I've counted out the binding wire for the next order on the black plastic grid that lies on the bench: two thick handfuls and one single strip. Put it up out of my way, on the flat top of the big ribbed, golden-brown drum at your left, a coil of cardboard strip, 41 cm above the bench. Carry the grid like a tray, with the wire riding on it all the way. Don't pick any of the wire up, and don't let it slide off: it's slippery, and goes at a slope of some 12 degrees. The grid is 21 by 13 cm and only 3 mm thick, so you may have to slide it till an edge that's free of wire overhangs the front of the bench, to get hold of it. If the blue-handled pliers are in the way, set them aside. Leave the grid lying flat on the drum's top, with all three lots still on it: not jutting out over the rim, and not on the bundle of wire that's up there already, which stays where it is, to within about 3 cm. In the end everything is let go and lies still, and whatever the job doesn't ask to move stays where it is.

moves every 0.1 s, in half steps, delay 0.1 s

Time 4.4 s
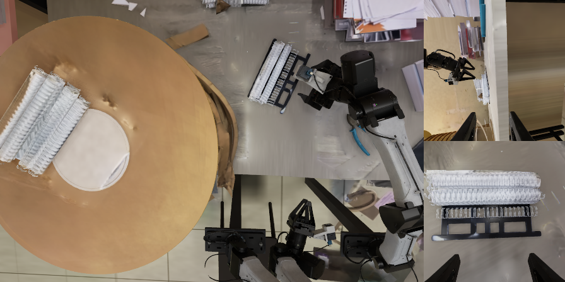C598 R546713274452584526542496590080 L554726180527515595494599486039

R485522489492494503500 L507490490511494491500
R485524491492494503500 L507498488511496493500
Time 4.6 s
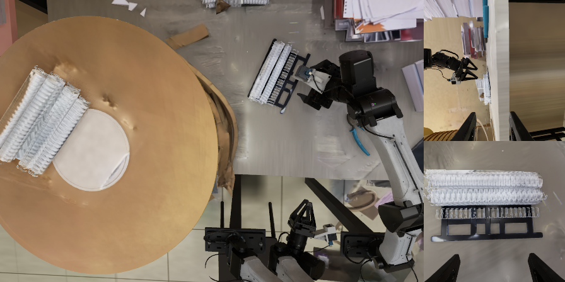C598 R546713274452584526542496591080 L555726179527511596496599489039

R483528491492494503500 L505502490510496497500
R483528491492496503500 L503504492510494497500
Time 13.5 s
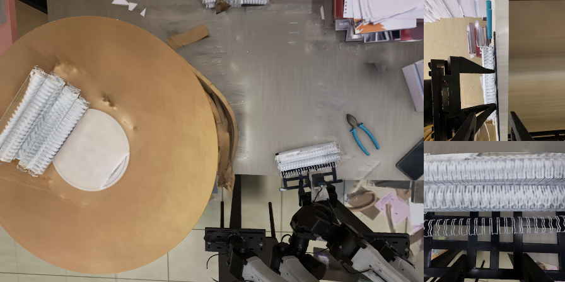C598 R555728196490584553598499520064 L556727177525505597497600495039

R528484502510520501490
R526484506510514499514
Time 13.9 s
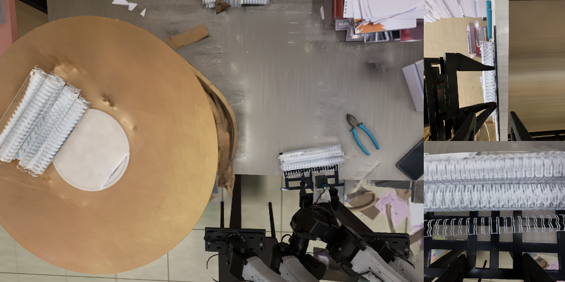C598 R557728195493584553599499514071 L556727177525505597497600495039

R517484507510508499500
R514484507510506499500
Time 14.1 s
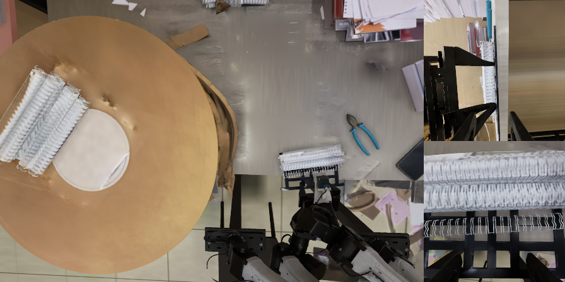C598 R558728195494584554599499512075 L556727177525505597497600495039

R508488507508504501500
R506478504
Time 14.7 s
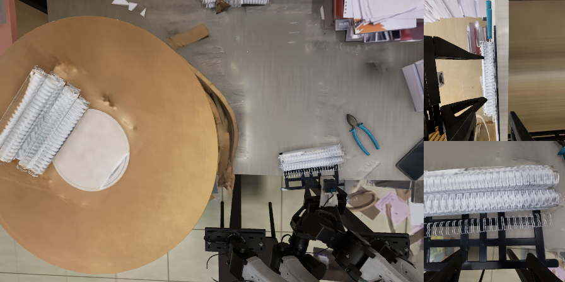C598 R561721195495582558600499510075 L556727177525505597497600495039

R545428509492496497500 L500500502
R560446505488492495500 L502500506
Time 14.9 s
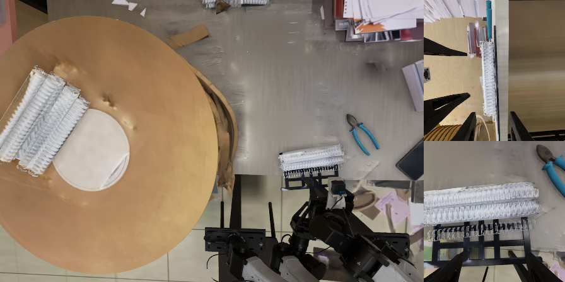C598 R563713197495580559600501507075 L557727177525505597497600495039

R570454501486490493500 L501500508500496500500
R544470497488488495500 L501504508
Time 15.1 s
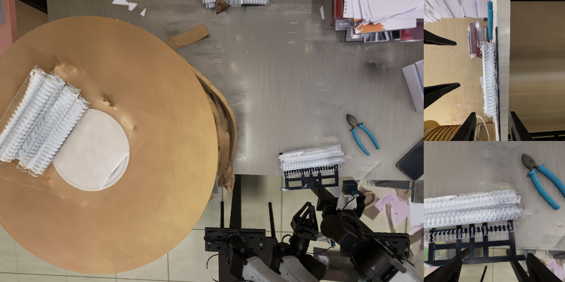C598 R570709198497581558600500505075 L557726177525505597499600495039

R542474499488486497500 L499506516500492504500
R548478502488486499500 L500506524502490506500
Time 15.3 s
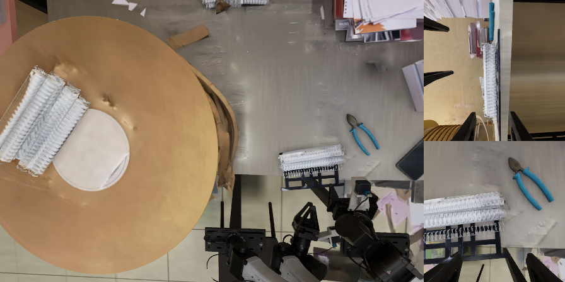C598 R575706199498582557600499505075 L558726177525505597500600495039

R564470509490488501500 L502506528502488506500
R540474505494486502500 L502504522500490506500
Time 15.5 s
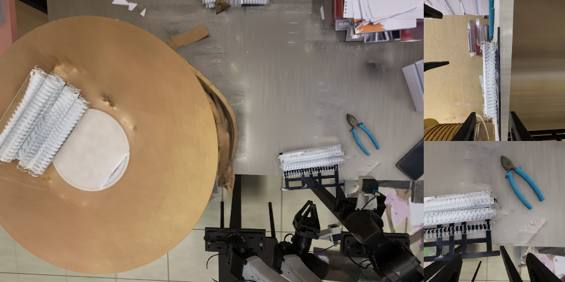C598 R581705199500583555600498504075 L558726179522505598500600495039

R538480503492482501500 L504508524500490506504
R542482505492480501500 L504508530499486508500
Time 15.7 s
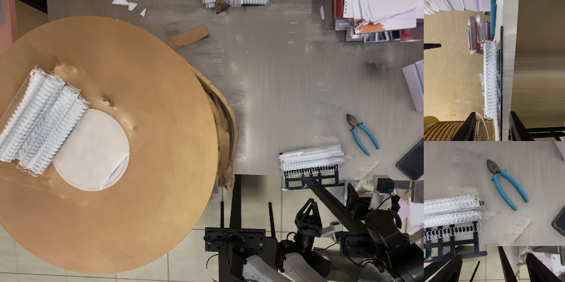C598 R587703200500584555600497503075 L559726181519505598500600495039

R561478513494484504500 L507506539500482506500
R535476511498482506500 L504504530500486506500
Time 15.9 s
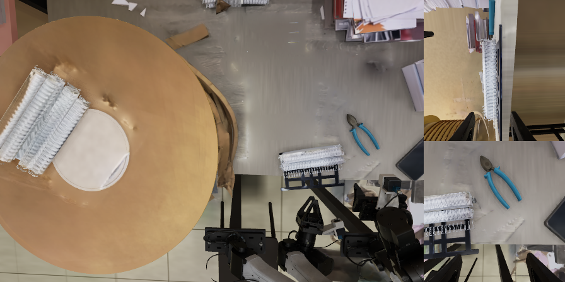C598 R593703200502585552600497502075 L559726183515505599500600495042

R525478510498478506500 L502504524500490506500
R519478511498476506500 L498506520500492506500
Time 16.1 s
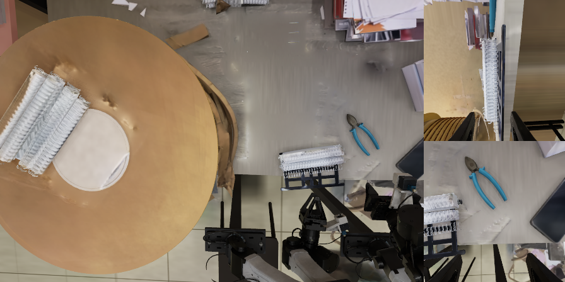C598 R599702200502586551600496502075 L560726186511505599500600495042

R529478514500482506500 L500506520500492504500
R523476516502482506500 L501504518500492504500
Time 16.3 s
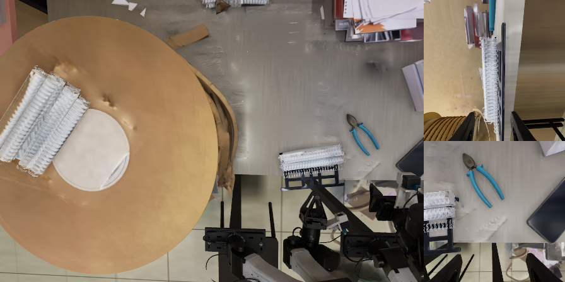C598 R603702200502587549600496503075 L560726187509505599500600495042

R511478515504480506500 L501506516500492506500
R503478516504480506500 L499506512500494506500
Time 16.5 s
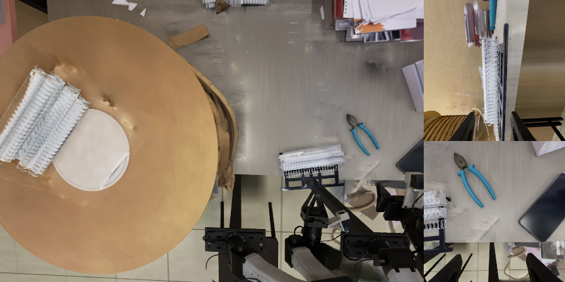C598 R606702200502588548600496503075 L561726188508505600500600495042

R499480518504482506500 L499504512500494504500
R499480518504484506500 L497502510
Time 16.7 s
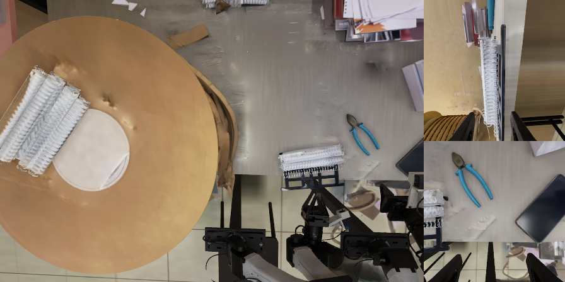C598 R608701200501588548600496505075 L561726189507505600499600495042

R501482518504486506500 L497502510
R501482516504488506500 L497500510500494500500
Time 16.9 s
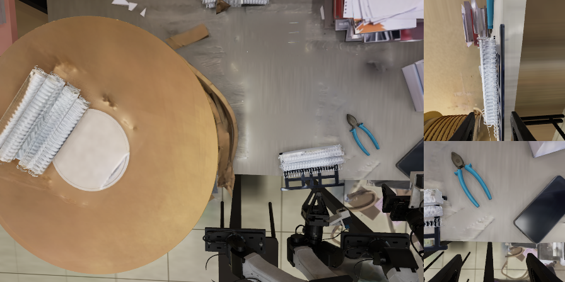C598 R609701201501588548600496506075 L561727189506505600498600495042

R501482518506488506500 L499500510
R499482518505488508500 L499500510
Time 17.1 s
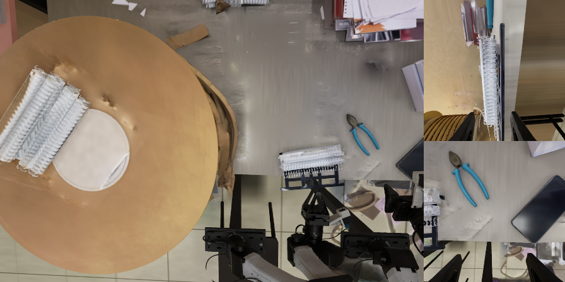C598 R611701201501588547600496506075 L561727189505505600498600495042

R495482518505488508500 L497500508
R489482517506488506500 L495502508
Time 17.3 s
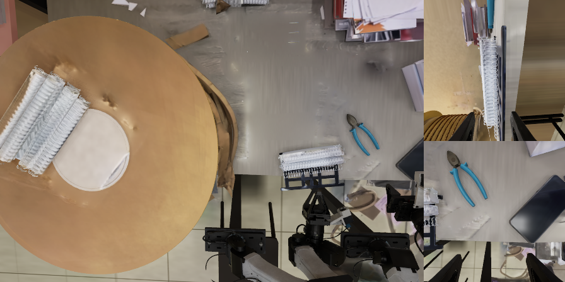C598 R612701201501588547600496506075 L561726190505505600498600495042

R485482517506490506500 L496502506
R485482517506490506500 L496502506
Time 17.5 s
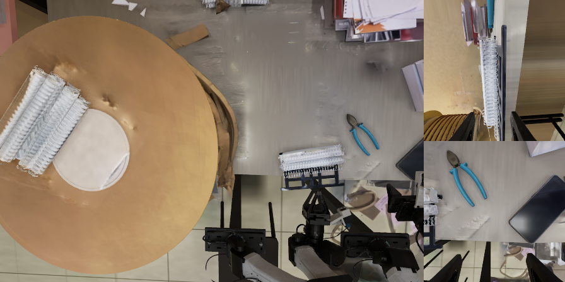C598 R612701201500588547600496507075 L561726190505505600498600495042

R487482517506492506500 L498502504
R489482517506492506500
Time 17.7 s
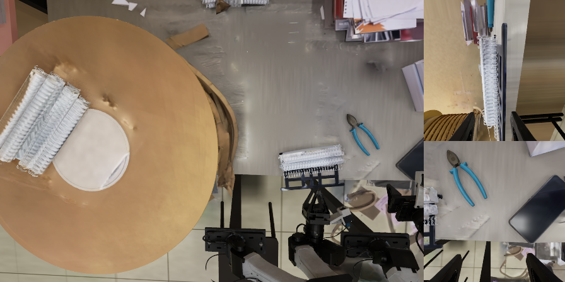C598 R612701201500588547600496507075 L561726190504505600499600495042

R489486515506492506500
R491492509504494504500
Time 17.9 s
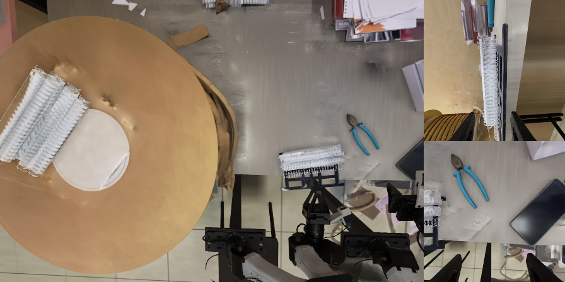C598 R611699202497588548600498510075 L561726190504505600499600495042

R496496506
R500496506
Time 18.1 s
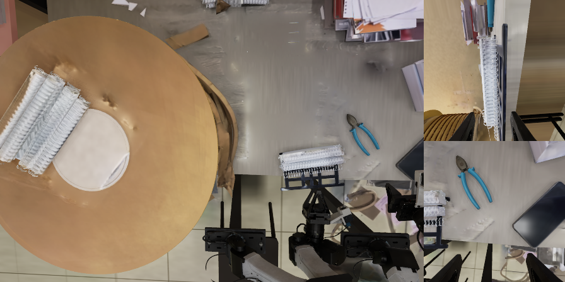C598 R610699202496588548599499511075 L561726190504505600499600495042

R502496506
R502498504
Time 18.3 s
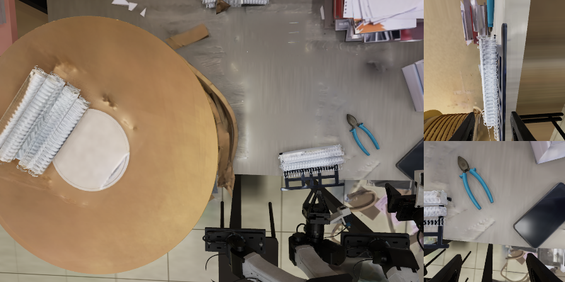C598 R610699202495588548599499511075 L561726191504505600498600495042

R502498504
hold
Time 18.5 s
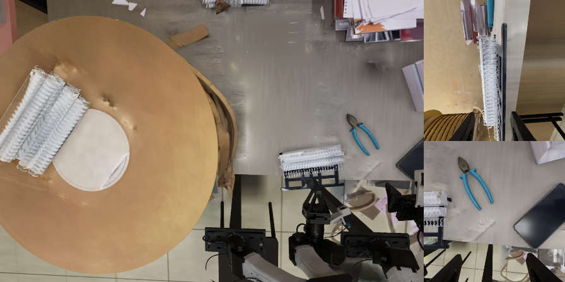C598 R610699203495587548599499511075 L561726191504505600499600495042

hold
hold
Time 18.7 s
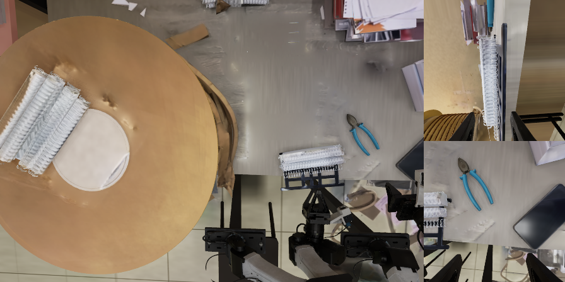C598 R610699203495587549599499511075 L561726191504505600499600495042

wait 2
L489508515500494502493
L480514527500488502493
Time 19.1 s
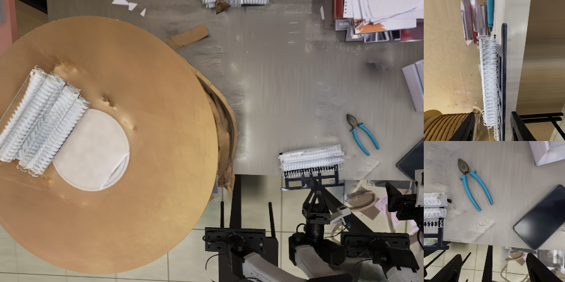C598 R610699203495587549599499511075 L561726191504505600499600495041

L482514525500488502495
L489512517500492500487
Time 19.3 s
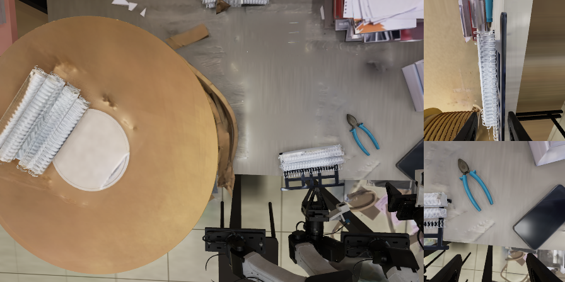C598 R610699203495587549599499511075 L559727193500505600498600495036

L493510508500496500487
L494508506500498502470
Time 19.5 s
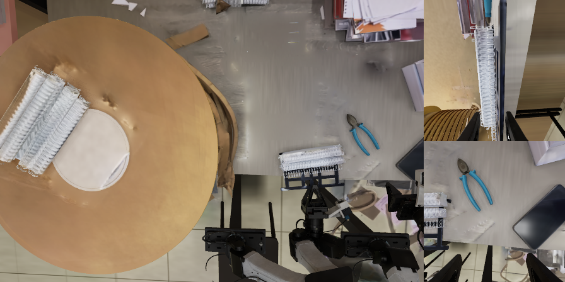C598 R610699203496587549599499511075 L559728195498505600499600495027

L494506504500498502477
L498504500500500500492
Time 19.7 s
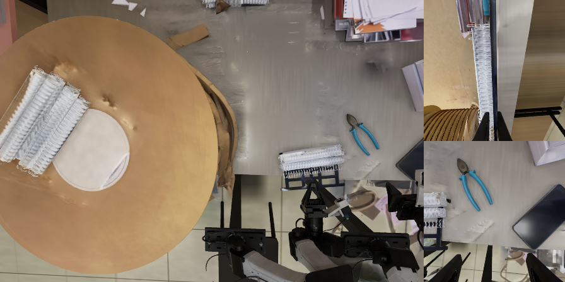C598 R610699203496587549599498511075 L558728195497505600499600495006

L498504500
L498504500
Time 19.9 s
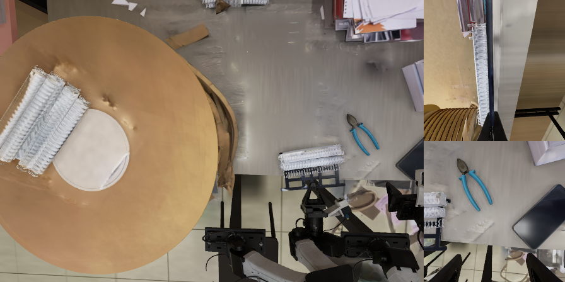C598 R610699203496587549599498511075 L558728195497505600500600495003

L498504500
L498498500
